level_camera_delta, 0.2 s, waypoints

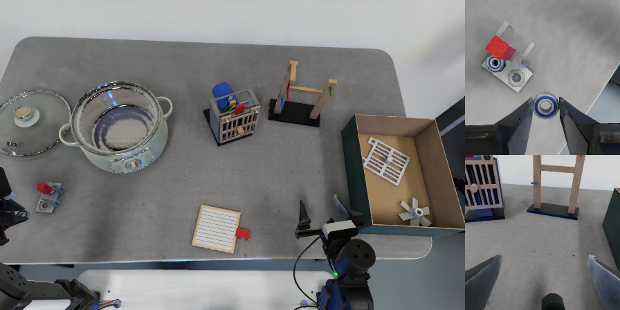R 268 750 223, -15 28 95, 99 2 15, 87. L -455 733 178, 22 97 13, 56 -1 -83, 27. Camera 852, 5 90 43, 100 -6 0

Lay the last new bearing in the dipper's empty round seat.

R500500500 L483542535502490501473
